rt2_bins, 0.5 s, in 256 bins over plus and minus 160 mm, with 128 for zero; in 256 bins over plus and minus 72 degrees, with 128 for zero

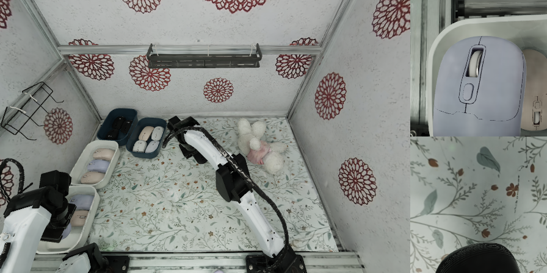R 447 -25 87, 32 -20 -92, 38 -87 32, 58. L 102 425 137, -7 47 -88, 100 0 -8, 56. Camera -59 -62 796, 64 0 -77, -1 -100 0

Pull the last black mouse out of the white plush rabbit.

0 128 128 127 128 128 128 127 128 128 127 128 128 128 132
